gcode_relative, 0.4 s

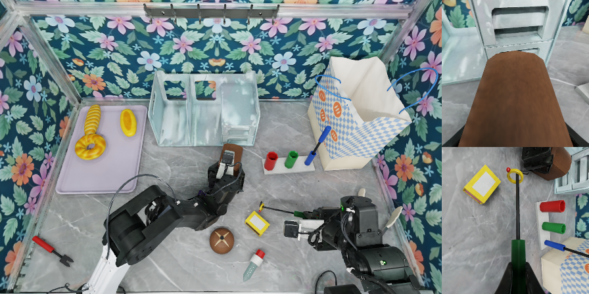R 209 -245 153, 58 28 -76, 80 -8 59, 15. L 420 -42 42, 92 -21 -34, -22 -98 1, 74. Camera -5 -2 853, 53 -1 -85, 0 -100 1

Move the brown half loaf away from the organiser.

T1 G91 G1 X0.0 Y0.4 Z0.1 A0.0 B0.0 C0.0 S0.0
T2 G91 G1 X0.0 Y-0.6 Z-0.1 A0.0 B0.0 C0.0 S62.9
